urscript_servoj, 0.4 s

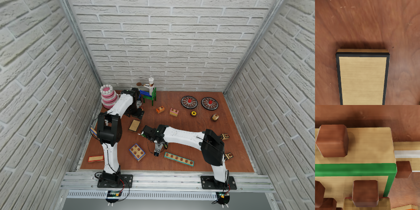R joints 64 117 92 -60 31 -99, 255 24 74, 48 -16 -87, 31 95 0, 30. L joints -12 117 101 -73 0 5, 391 223 94, 1 -1 -100, -29 -96 0, 85. Camera -115 67 889, 62 0 -79, 1 -100 1
servoj([1.1220, 2.0448, 1.6019, -1.0416, 0.5327, -1.7307]) # right
rq_move(171) # right
servoj([-0.2025, 2.0476, 1.7699, -1.2698, -0.0019, 0.0884]) # left
rq_move(20) # left

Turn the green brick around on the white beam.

servoj([1.1282, 2.0467, 1.5850, -1.0270, 0.5585, -1.7280]) # right
rq_move(136) # right
rq_move(19) # left
